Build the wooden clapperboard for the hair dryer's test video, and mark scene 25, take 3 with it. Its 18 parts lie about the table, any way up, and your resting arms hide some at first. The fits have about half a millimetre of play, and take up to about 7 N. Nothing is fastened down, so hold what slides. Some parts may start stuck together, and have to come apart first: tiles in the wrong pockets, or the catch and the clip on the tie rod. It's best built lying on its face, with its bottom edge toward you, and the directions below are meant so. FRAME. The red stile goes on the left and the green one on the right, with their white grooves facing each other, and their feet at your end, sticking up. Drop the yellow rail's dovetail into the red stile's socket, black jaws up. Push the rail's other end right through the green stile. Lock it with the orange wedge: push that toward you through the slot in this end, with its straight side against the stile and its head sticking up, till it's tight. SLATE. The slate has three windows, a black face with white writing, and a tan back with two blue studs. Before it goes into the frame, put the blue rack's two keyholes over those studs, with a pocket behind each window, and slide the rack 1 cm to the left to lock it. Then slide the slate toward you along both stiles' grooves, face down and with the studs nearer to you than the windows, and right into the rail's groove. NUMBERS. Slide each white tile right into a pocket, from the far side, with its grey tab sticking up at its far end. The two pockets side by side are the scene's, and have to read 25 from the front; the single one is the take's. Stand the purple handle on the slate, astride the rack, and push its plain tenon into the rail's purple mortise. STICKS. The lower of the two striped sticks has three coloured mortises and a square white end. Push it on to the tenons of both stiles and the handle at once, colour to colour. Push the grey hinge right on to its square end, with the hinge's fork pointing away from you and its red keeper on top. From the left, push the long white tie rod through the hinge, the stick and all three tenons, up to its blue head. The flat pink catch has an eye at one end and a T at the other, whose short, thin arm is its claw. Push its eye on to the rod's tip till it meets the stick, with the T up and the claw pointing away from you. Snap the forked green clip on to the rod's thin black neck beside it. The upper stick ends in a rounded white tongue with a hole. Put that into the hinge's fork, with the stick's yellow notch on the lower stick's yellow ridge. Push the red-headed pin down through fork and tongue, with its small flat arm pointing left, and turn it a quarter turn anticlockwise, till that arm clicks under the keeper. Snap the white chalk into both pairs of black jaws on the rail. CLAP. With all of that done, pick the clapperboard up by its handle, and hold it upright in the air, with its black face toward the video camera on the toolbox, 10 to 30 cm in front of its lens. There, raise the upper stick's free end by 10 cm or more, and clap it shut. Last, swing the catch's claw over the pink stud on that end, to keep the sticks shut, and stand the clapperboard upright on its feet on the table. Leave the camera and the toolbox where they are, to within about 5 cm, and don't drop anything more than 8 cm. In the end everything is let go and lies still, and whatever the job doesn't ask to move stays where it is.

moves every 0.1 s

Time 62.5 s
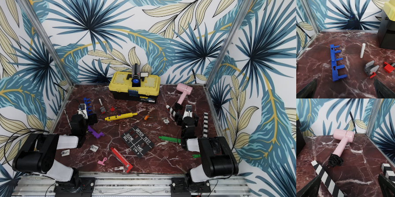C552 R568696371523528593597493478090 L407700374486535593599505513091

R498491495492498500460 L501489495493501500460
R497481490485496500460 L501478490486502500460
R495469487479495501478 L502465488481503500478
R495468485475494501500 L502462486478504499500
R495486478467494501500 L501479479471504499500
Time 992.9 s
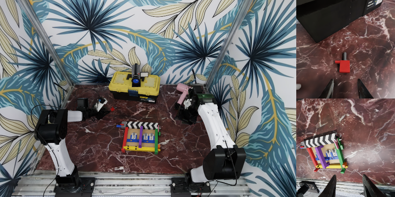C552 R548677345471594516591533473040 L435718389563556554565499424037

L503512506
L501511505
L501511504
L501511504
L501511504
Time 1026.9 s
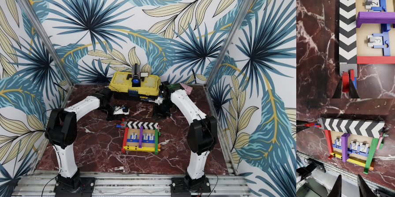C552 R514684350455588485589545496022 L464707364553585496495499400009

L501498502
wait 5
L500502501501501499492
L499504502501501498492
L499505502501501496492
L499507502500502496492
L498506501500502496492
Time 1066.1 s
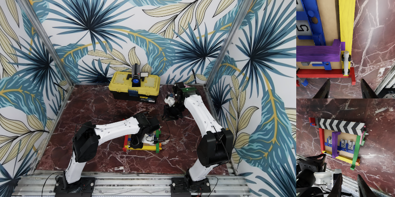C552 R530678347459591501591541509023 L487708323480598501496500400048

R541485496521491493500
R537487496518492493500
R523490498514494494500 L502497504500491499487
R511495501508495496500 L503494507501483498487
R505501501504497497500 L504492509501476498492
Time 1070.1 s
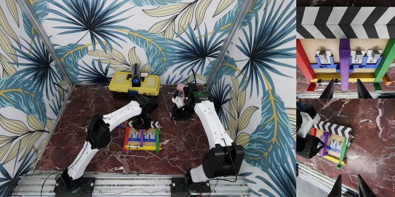C552 R541674346464592514592532522023 L497708343500599484600500496035

L500497500
L501497500
L501497500
L501497500
L501497500
L500504499
L500510497
L500513497
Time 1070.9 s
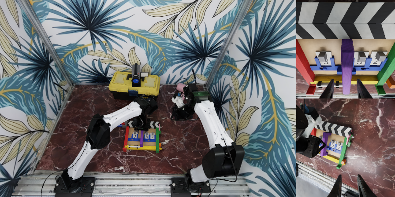C552 R541674346464592514592532522023 L496712342498598483600501496035

L503506499
L505502501502500498500
L505500501503500498500
L503502500
L501504499
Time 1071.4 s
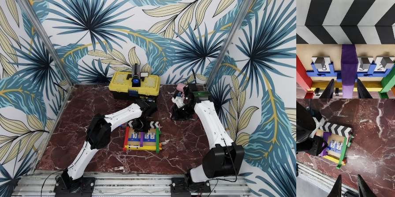C552 R541674346464592514592532522023 L496716342498598483600501496035

L502503500
L502502500
L503499501
L503496501
L503494501
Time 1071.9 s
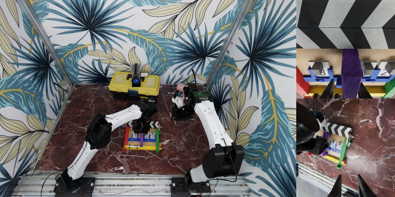C552 R541674346464592514592532522023 L496718341499599483600501496035

L502494501
L502494500501500499472
L502494500501500499472
L501494500501500499486
L500495500501500500492
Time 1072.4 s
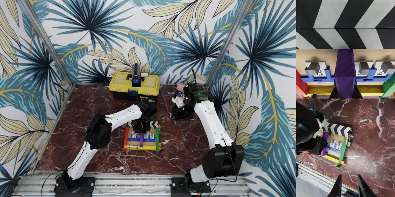C552 R541674346464592514592532522023 L496718342500599483600500496016

L500495500501500500493
L500495500501500500493
L500495500
L500495500
L500495500
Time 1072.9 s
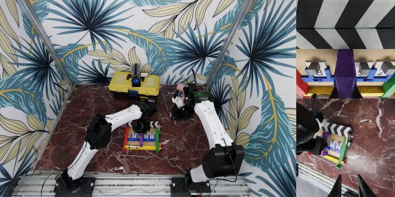C552 R541674346464592514592532522023 L496718342499599484600500497016

L500496500
L500496500
L500497500
L500498500
hold
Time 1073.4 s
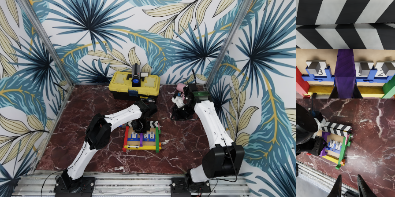C552 R541674346464592514592532522023 L496717342499599484600500497016

hold
hold
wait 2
R495490502504494504533 L500485500
R490480504507488508533 L500470500
R485471506511483511518 L500459502505503499490
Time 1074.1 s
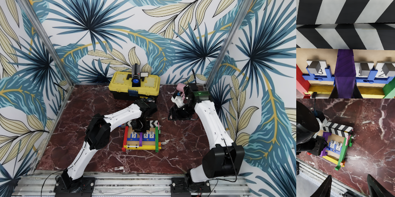C552 R539672346460591515590535527055 L496713341499599484600501497016

R483465509514480512500 L500455504511505497490
R481468508514478513500 L497464504518508497490
R481471507513478513500 L496474505521510497490
R480475507513478513500 L497484509524511498490
R480476508514478512500 L502490517527511497490
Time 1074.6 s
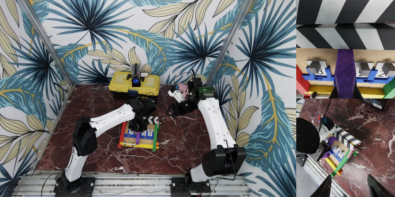C552 R534661349444581518575540552055 L492699339501600502599500487016

R480476507515478512500 L505490523530511495490
R480476508516478513500 L507487526532510494490
R481477508517479513500 L509481528534509493490
R480478508517479513500 L512478531535508492490
R480478508518479513500 L513476532536506491490
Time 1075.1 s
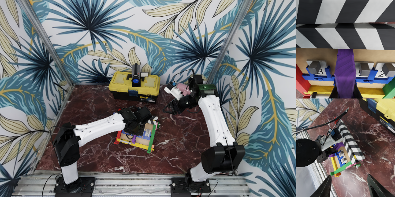C552 R527654350430569517555538574055 L489696339505595529597502474016

R480478509519480513500 L513474533537505491490
R480479509520480514500 L513471534538503491490
R480479509521481514500 L514467535539501490490
R479479510522481514500 L515463536540499489490
R479480510522481514500 L514460536541497488490
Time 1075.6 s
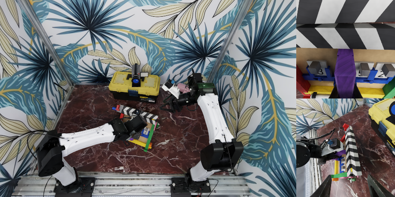C552 R522648352418555514534527590055 L487692341512582556594508468016

R480481510522481514500 L513456535542495487490
R479483509522481514500 L513452535542492486490
R478484507522481515500 L512448534542489484490
R477484506523481515500 L511444534541487482490
R482487505517486512500 L508443531539485482490
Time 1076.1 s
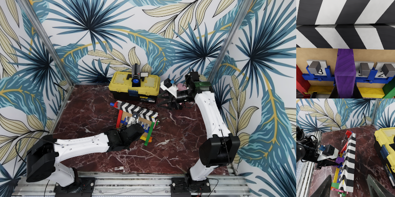C552 R516644355409540509513508599055 L486687344515559579595513472016

R488491504512491508500 L506444529536484482490
R492493503507494505500 L504445525533484482490
R494496502504496504500 L504452521526486483490
R494497502502496503500 L502456519523487484490
R495497502502497503500 L501459517521487484490
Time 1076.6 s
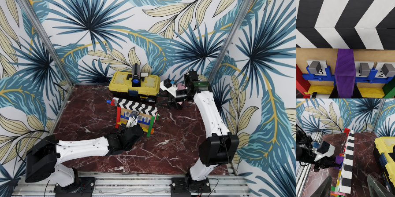C552 R514643355407536507508501600055 L487680348512539591598511482016

R496498502501498502500 L500462515521487485490
R497498501 L500463513520486485490
R498498500 L500465512520487485490
L501470511517488486490
L501477510513490488490
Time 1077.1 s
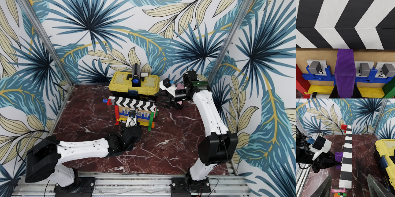C552 R513642355406534506506500600055 L486673350508526596599507490016

L502482510510492490490
L503485509509493491490
L504486508508494491490
L504487508508494491490
L504487507508494491490
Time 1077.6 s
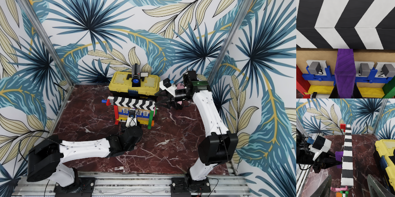C552 R513642356406534506506500600055 L485673351504523597600507494016

L504485506507496490490
L505482505506497489490
L505482504505499490490
L505484503504500491490
L505487502503500493490
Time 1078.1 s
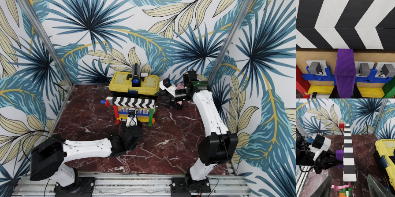C552 R513642356406534506506500600055 L486671352502519598600503497016

L504491502502501495490
L503494501501501497490
L502498500
hold
hold
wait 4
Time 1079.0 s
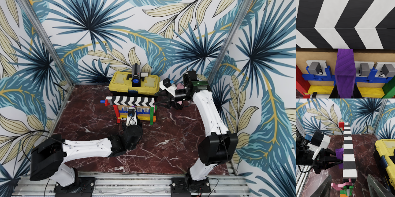C552 R513642356406534506506500600055 L486669352503517599600499498016

hold
hold
hold
hold
hold
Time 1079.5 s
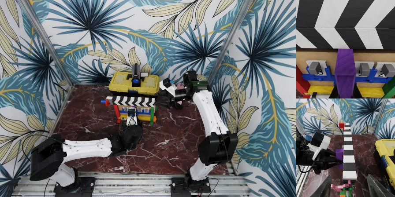C552 R513642356406534506506500600055 L487669352503517598600499497016

hold
hold
hold
hold
R493505501500501500494
R486509501499502501494
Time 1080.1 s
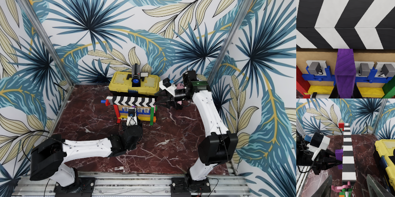C552 R512643356406534506506501600052 L487669352503518598600500497016

R486509500
R486504500
R488497502504502500500
R488498500503501500500
R492498500
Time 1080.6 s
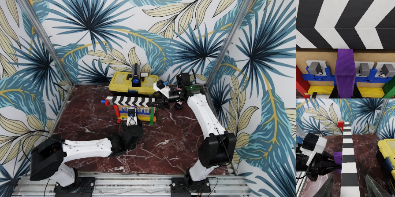C552 R506646356406534505506503600050 L487669352503518598600500497016

R494500500
R494501499
R492502498
R492501498
R492500498
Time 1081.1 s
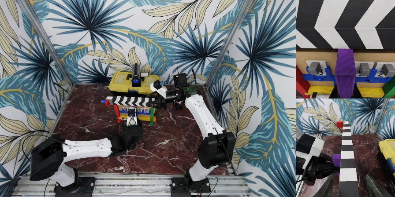C552 R503648357406534505507503600050 L487669352503518598600500497016

R495499498503501500500
R498498498503501500500
R500496498503501501500
R501496497503501501468
R501496496502501500468
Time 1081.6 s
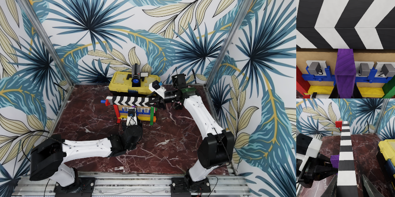C552 R502648357406534506507503600030 L487669352503518598600499497016

R501496496502501500483
R501496498502501500494
R501497498501500500494
R500498499501500500494 L500502500
R500498499501500500504 L500502500
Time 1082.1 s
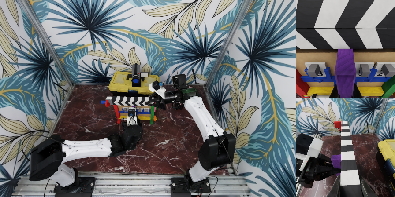C552 R502648357406535507508502600024 L487669352504517598600499496016

L500502500
L500502500
L500503500
L500503500
L499503500
L499503500
L499503500
L500503500
L500503500
L500503500
L499503500
L499503500
R499488500 L500503500
R498477500 L500503500
R496466500 L500503500
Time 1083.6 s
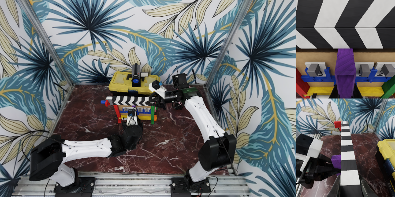C552 R502645356407537508509502600024 L488667352505516599600496496016

R494459501 L499505500
R491456502501498504500 L497510499498500505490
R489453503501498505500 L497516498496500508490
R487449504502498506500 L497520498496500510490
R486444504503499507500 L498523498495501511490
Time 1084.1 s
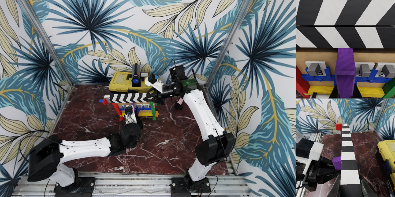C552 R499638356410543506509504600024 L487661353504511599599485498016

R484439503504499509500 L499526498495502513490
R482434501504499511500 L499529497494502515490
R486439501504499513500 L501532496493502517490
R489444501504499515500 L502537495492503519490
R492450500504498516500 L504541495491504521490
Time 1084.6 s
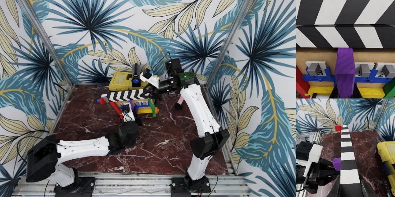C552 R496633357412547506509504599024 L486658354502508600598479500016

R492451500505498516500 L504542495491504521490
R493452500505498516500 L504542495491504522490
R493452499505498516500 L504542495491504522490
R492452499506497516500 L503543495491504522490
R491455498506497515500 L503544494491504522490
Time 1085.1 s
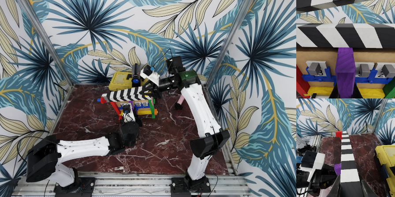C552 R495624357409540508510502600024 L485664353502513599600491500016

R493470498504496511500 L504538495492504518490
R498502501 L505503498
R499512502 L504475504504500486490
R499512501 L503471505505499484490
R499512501 L504472505505499484490
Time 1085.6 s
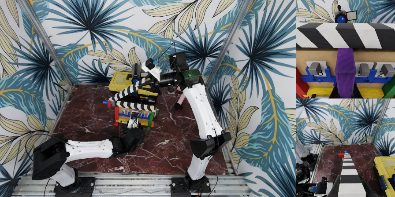C552 R494617357406532507508501600024 L486675351502522598599511495016

R499513502 L504474505505499485490
R500513502499500497500 L503478504505499488490
R501513503498501497500 L502484503504499492490
R502513503496502496500 L500489501503499496490
R503512503496503496500 L499492501
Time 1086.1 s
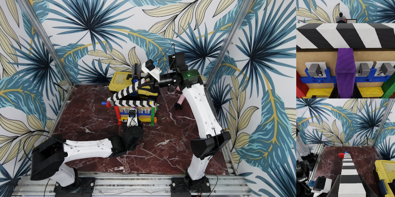C552 R493618356405530505504498600024 L488671352505519598600499495016

R502511503496504495500 L498494500
R502511503496504496500 L498495500
R503511503496504496500 L498495500
R503510504496504496500 L497496500
R502508503497504496500 L497496500
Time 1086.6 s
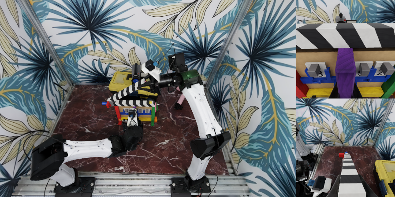C552 R493618356405530504504498600024 L488670352505518598600498495016

R502508503497503496500 L497496500
R502508503497503496500 L497496500
R502507503497503497500 L498496500
R501505503498502498500 L498497500
R501504502 L498498500
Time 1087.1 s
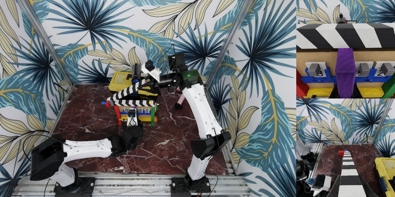C552 R493619357406532506506500600024 L488670352505518598600498496016

R500503502 L499498500
R500502501 L499499500
R500502501
R500502502
R500502501
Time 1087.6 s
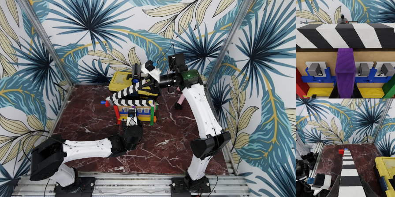C552 R494619357406533506506500600024 L487669352503517598600499497016

R500502501
R500501501 L502501500
L502501500
L502501500
L502501499
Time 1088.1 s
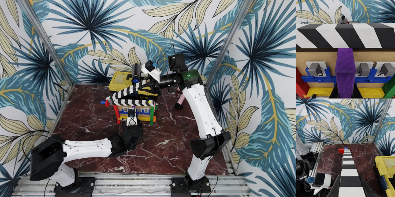C552 R494620357406533506507501600024 L487669352503517599600499497016

L503501499
L503501499
R513557501 L502501500
R514563501
R527616500500500499500 L502501500
R511573504505497502500 L502501500
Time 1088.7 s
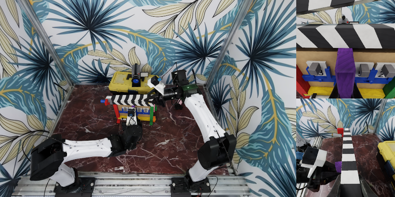C552 R502646356407536507510506599024 L486670352503518598600503497016

R505543502507497502500 L502501499
R497495502507497502500 L503494500501500493490
R497480501506498501500 L503491501503499490490
R497480500504498501500 L503491501503499490490
R497484500504498501500 L502493501502499492490
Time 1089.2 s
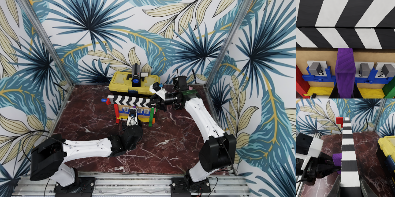C552 R503650356407536508510504599024 L486670352503518598600505496016

R496489501503497502500 L501496500501499494490
R496491501503497503500 L500498500500499494490
R496491501503497503500 L500498500500499495490
R496491502503497503500 L500498501500499495490
R497491502503498503500 L500498501500499496490
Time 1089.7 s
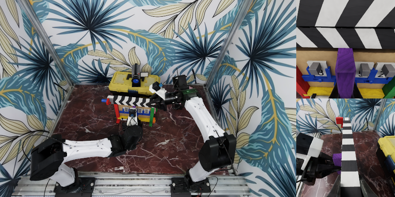C552 R503649356407537508510504599024 L487670352504518598600503496016

R497492501503498503500 L500498501500499496490
R497492501503498504500 L500498500500499497490
R498493501503498503500
R498494501502498503500
R499495500
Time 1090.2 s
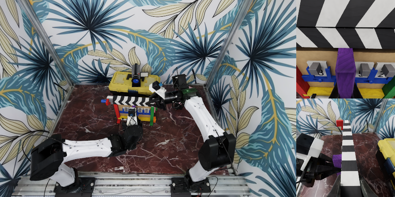C552 R502648357407536507508502600024 L487669352503518598600500497016

R499497500
R500497499
R499497499
R500498499
R500498499
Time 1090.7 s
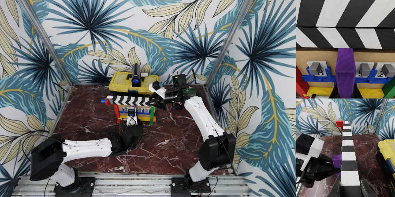C552 R502648357406535507508502600024 L487669352503518598600499497016

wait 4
R500499499
R500499499
R500499499500500500530
R500500500501500500530
R502502501500501499519 L499502500
R504502501 L498507500499501508490
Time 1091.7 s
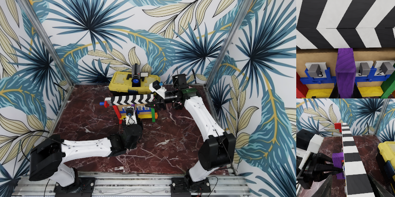C552 R502647357406533506507501600053 L487666353503515599599489498016

R518497499 L498513499498501511490
R531493498 L499515499497502512490
R535484495496504495460 L499515499497502510490
R532480491493507492460 L499515499497501509490
R524479492491513488460 L498515499497501507490
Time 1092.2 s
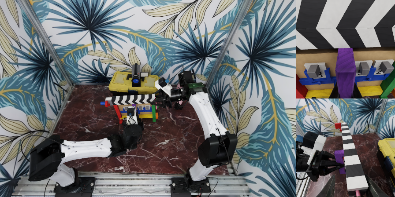C552 R509642355407536505508508599043 L489664352506514599599491495016

R520476494491518485460 L496517500497500508490
R517478495491522484460 L491521501496498509490
R515478495493525484490 L487522502496496511490
R514479493495527486490 L485524503495495512490
R515477491497529487490 L485524503496495512490
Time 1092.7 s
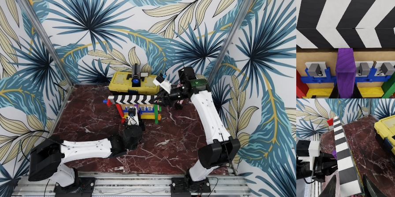C552 R511640354416553514531526591039 L491663351510513599599490491016

R515475491500530490461 L485522503496495510490
R515474490502531493462 L485521503496495510490
R515476488503532496466 L486518504497495509490
R517486491497536499468 L493501504500495498490
R517490493495538503469 L494496505502495496490
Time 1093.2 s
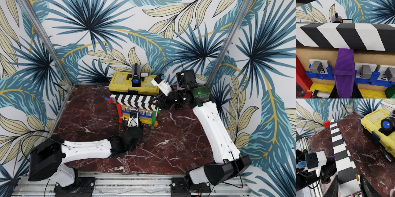C552 R510637349427559534554520582032 L489670350509519598600502491017

R518492495493541507469 L494496505502495496490
R520493497492543511490 L494495505502495497490
R521495499491544514490 L496495504502495497490
R521496501491544518490 L497493503503496496489
R521495502492544522490 L497490502503496495488
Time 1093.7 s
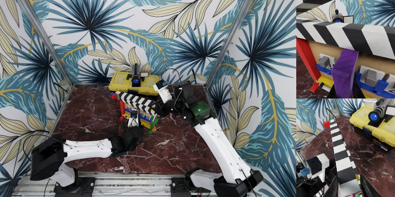C552 R511640345436558550573526563032 L488673351507521597599506492021

R522493503494544525490 L497487502504496494487
R521492504495543527490 L498485501504496491487
R520492505496541530490 L498484501504496490486
R520491506497540533490 L498484501504496489490
R521488506498539536490 L498484502504496489490
